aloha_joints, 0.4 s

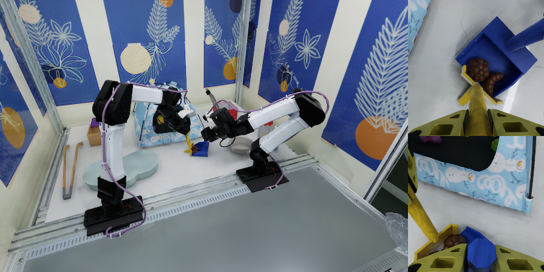R joints 55 51 17 1 33 17, 235 -136 116, 84 26 -47, 31 -95 4, 16. L joints -46 107 82 -42 19 18, 266 -47 113, 3 -50 -86, -93 -33 16, 14. Camera -586 180 670, 78 -30 -55, -35 -94 0
[-0.802, 1.859, 1.434, -0.729, 0.336, 0.317, 0.15, 0.962, 0.897, 0.294, 0.018, 0.570, 0.295, 0.17]

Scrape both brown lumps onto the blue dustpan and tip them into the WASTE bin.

[-0.809, 1.865, 1.426, -0.680, 0.368, 0.320, 0.00, 0.958, 0.897, 0.299, 0.002, 0.550, 0.286, 0.00]
